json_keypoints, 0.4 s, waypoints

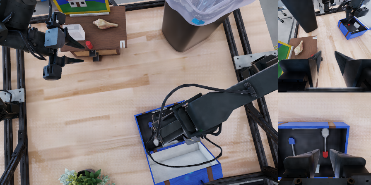R -116 -136 83, -1 1 -100, 14 -99 -1, 22. L 111 140 195, -7 -69 -72, -98 17 -7, 36. Camera -121 -3 697, 17 -3 -98, -15 -99 0
{"right": {"points": [-115.2, -137.7, 203.4, -119.3, -115.9, 83.7, -113.7, -157.0, 83.2]}, "left": {"points": [119.5, 223.6, 281.1, 83.1, 145.2, 193.2, 138.3, 135.4, 197.0]}}

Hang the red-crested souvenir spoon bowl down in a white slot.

{"right": {"points": [-115.3, -137.6, 203.6, -119.3, -115.9, 83.8, -113.7, -157.0, 83.3]}, "left": {"points": [40.6, 219.6, 223.8, -27.8, 128.4, 178.1, 20.1, 106.9, 179.5]}}
